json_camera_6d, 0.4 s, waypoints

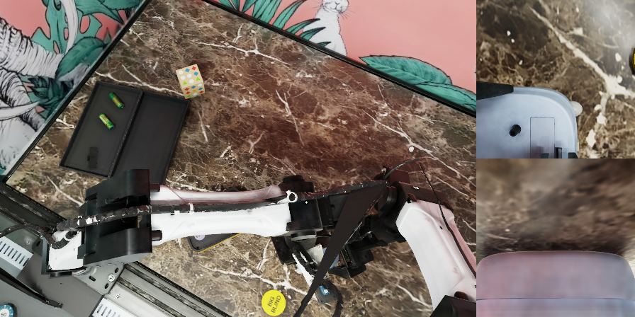R 177 190 690, -56 43 70, 30 90 -32, 88. L 131 198 663, 20 61 77, -94 34 -3, 13. Camera 753, 0 -33 -94
{"right": {"position": [0.177, 0.190, 0.690], "rotation": [0.771, -0.033, 0.636, 0.299, 0.900, -0.316], "gripper": 0.088}, "left": {"position": [0.131, 0.198, 0.663], "rotation": [0.279, 0.717, -0.639, -0.940, 0.340, -0.030], "gripper": 0.013}}

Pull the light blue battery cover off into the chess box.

{"right": {"position": [0.177, 0.190, 0.689], "rotation": [0.769, -0.027, 0.638, 0.298, 0.899, -0.321], "gripper": 0.047}, "left": {"position": [0.131, 0.201, 0.673], "rotation": [0.274, 0.718, -0.640, -0.942, 0.333, -0.031], "gripper": 0.012}}
